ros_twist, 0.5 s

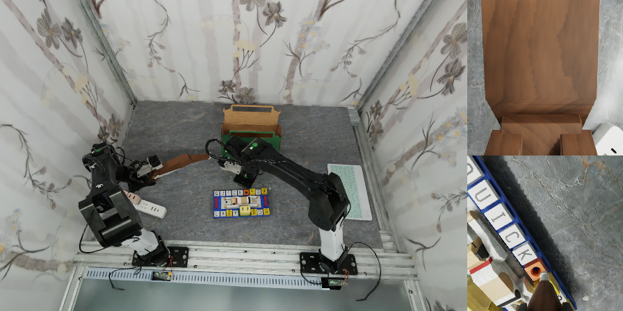R 265 3 112, 5 8 -100, 90 -43 1, 24. L 255 361 113, 21 -49 -85, -90 -43 3, 23. Camera -122 33 974, 50 2 -86, 4 -100 0

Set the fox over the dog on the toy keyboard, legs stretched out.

right_twist: {linear: {x: 0.001, y: 0.002, z: 0.000}, angular: {x: 0.01, y: -0.01, z: -0.01}}
right_gripper: {position: 0.000}
left_twist: {linear: {x: -0.001, y: -0.001, z: 0.000}, angular: {x: 0.00, y: 0.00, z: 0.00}}
left_gripper: {position: 0.000}
